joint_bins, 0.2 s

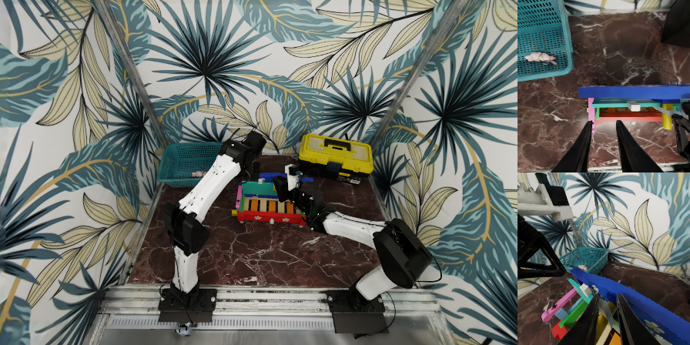R joints 36 92 47 37 1 9, 393 -20 228, 81 57 -14, 55 -82 -17, 26. L joints -32 111 121 -78 -12 -27, 392 104 249, 41 -2 -91, -5 -100 -1, 34. Camera -114 68 893, 63 -1 -78, 0 -100 2

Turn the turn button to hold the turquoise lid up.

128 128 128 128 128 128 74 128 128 128 128 128 128 94
